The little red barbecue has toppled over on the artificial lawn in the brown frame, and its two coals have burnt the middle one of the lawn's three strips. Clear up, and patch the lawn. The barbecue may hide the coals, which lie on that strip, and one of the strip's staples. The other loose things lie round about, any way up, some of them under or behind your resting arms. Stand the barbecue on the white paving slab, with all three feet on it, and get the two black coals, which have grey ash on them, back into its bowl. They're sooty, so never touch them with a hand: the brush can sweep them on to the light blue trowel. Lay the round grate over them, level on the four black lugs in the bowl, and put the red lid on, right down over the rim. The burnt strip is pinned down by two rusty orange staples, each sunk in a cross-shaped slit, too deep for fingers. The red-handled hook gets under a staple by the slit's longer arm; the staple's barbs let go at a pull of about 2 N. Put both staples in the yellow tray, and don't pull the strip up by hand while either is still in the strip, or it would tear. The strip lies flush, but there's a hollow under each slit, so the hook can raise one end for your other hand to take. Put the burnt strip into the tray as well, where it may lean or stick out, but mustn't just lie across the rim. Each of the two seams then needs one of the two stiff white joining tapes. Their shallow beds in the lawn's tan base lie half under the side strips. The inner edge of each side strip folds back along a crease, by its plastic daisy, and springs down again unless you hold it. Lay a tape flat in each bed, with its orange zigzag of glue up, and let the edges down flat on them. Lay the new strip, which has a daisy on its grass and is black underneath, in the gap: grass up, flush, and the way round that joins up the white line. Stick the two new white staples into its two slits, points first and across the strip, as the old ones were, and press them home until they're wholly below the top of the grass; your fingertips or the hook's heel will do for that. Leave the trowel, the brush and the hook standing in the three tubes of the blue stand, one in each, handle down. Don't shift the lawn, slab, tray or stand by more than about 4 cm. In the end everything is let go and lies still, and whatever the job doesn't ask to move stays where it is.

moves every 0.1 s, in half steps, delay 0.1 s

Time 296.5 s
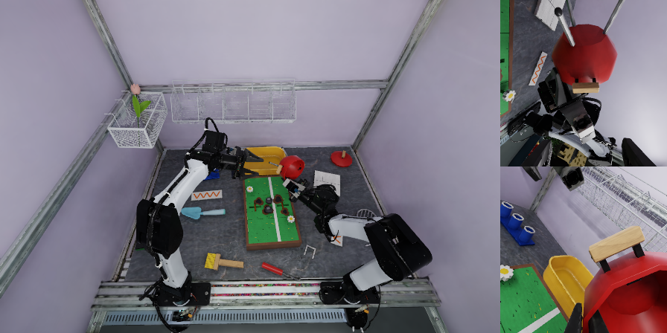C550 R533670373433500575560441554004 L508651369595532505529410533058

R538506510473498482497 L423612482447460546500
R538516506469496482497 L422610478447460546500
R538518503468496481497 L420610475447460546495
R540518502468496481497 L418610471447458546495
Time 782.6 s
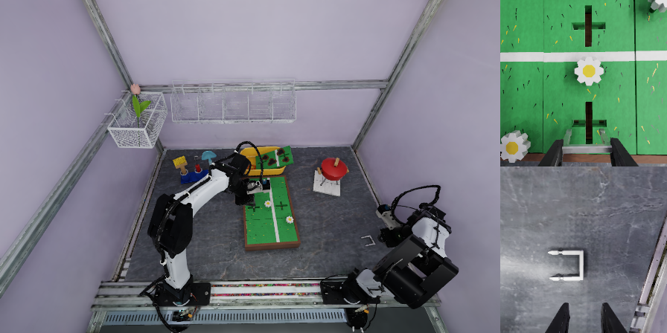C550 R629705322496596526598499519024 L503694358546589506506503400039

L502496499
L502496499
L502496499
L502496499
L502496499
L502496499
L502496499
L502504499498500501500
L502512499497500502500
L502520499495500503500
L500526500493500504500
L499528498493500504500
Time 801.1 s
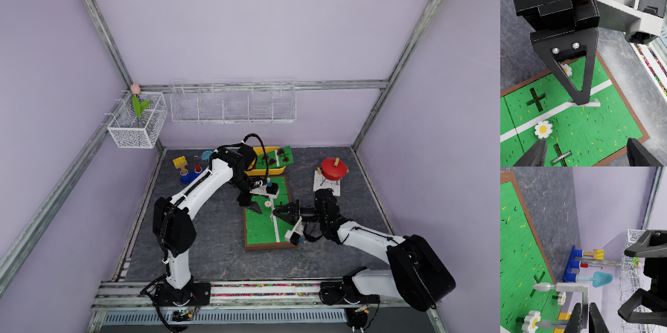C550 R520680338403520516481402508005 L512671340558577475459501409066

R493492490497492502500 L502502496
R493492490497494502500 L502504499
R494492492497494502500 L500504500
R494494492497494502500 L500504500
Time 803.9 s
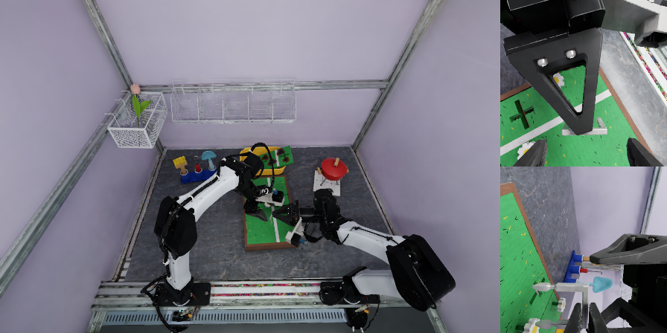C550 R520679336403520512482402509005 L517679336558576472459498409066

R498494504 L509502503504496499500
R498494504 L508500504504496499500
R498494504 L507500503506496501500
R499496503 L507500503
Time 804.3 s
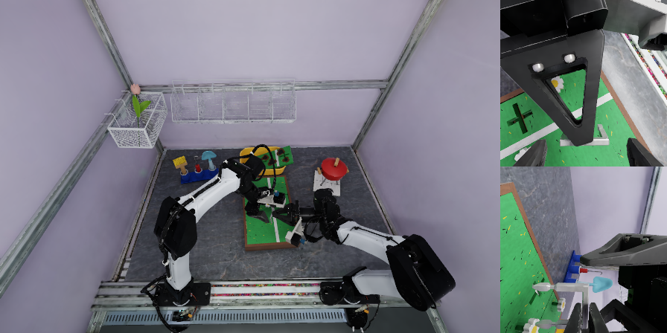C550 R520679336403519512482402509005 L519680335559576472459498409066

L504498502
L501496504
L499494506504496502500
L496494505
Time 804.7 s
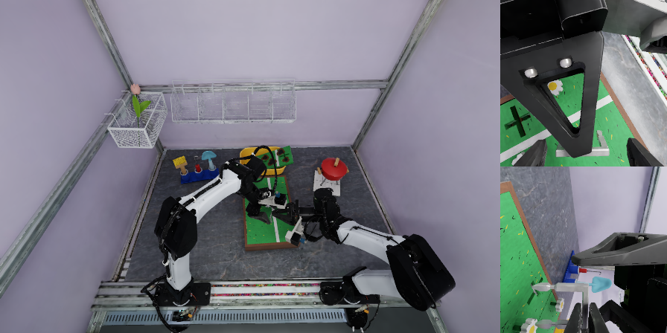C550 R520679336403519512482402509005 L520681335559576472459498409066

L496496505
L496496505
L496494505
L496496505
L496496505
L496496505
L496496505
L496494505
L498496504
L498496504
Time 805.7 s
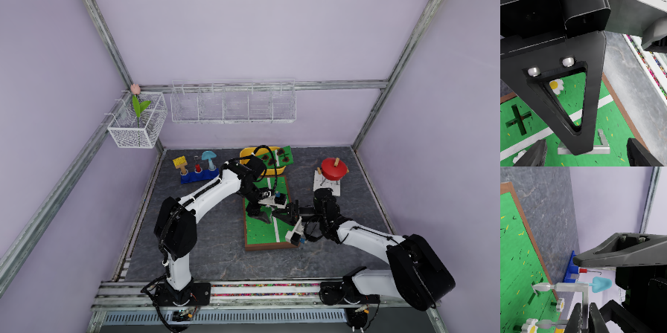C550 R520679336403519512482402509005 L519681335559576473460499408066

L499496503
hold
hold
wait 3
L501496502
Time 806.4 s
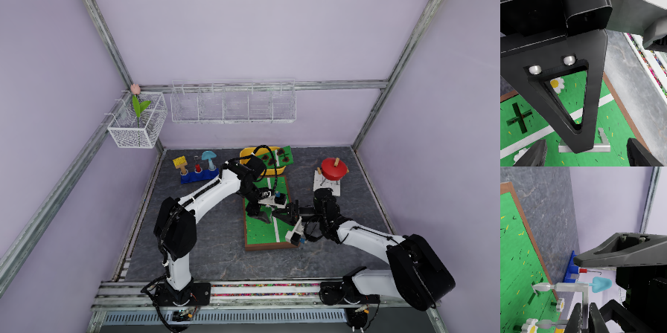C550 R520679336403519512482402509005 L519681335558577474461499408066

L501496502
L501496502
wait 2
L501496502502500499495
L501496502502500499495
L501496502502500499490
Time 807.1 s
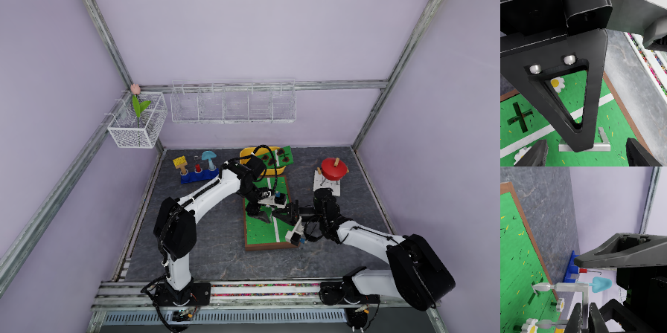C550 R520679336403519512482402509005 L519681335558577474461499408064

L501498502502500499490
L501500502500500500490
L501500502500500500490
L500500500500500500490
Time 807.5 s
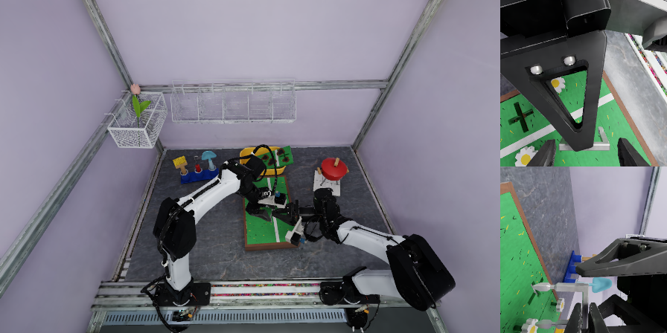C550 R520679336403519512482402509005 L519680335558577475461499408050

L501500502500500500490
L501500502500500500490
L500500500500500500490
L502500499500500500490
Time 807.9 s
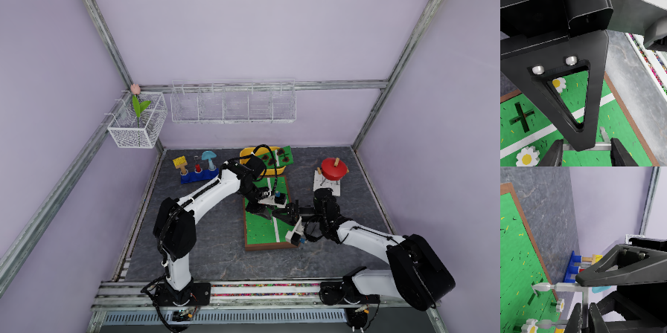C550 R520679336403519512482402509005 L519680336559577475461500408039

L502500499500500500495
L500500500500500500495
L500500500500500500495
L502500499500500500505
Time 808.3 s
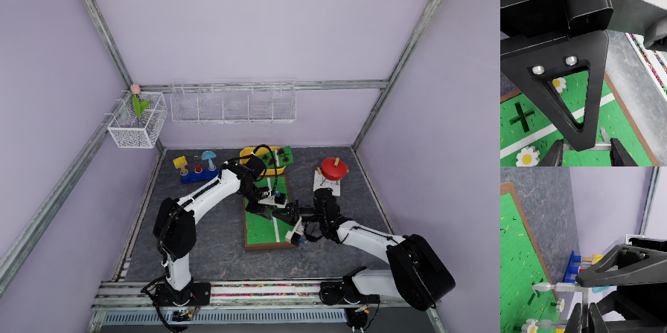C550 R520679336403519512482402509005 L519680336559577475461500408038

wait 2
R498500501500502500516
R498500501500502500516
R501500502500502500511
R500500500
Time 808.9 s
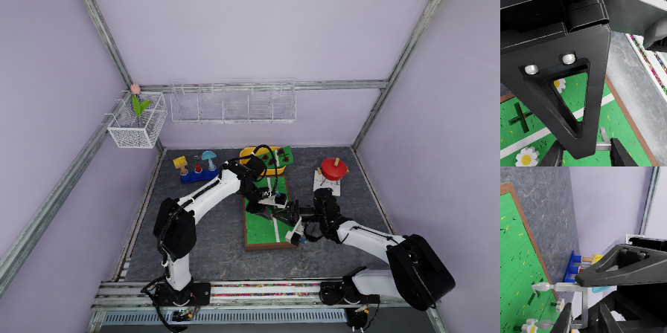C550 R520679336403519512482402509019 L519680335558577475461500408038

hold
hold
hold
hold
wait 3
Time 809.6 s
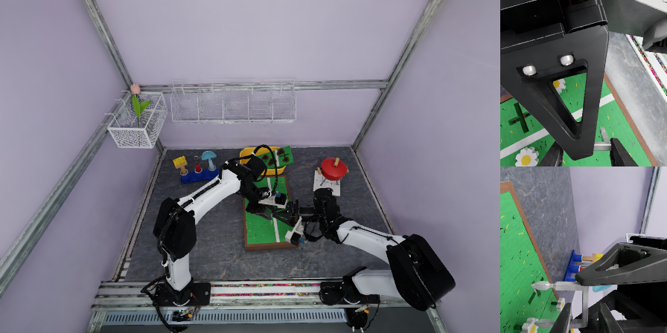C550 R520679337403520512482402510020 L519680335558577475461500408038

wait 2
R508500494500498500500
R518502488499496498500
R528508476493490497500
R536518464488486496500
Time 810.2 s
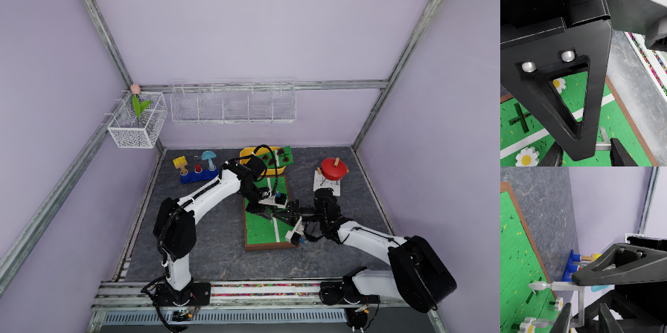C550 R520678336403519512482402509020 L519680335558577475461500408038

R547510480483496497500
R555498499483508500500
R556496508475520502500 L502500506500496500500
R550500510469526504500 L503500512500494500500
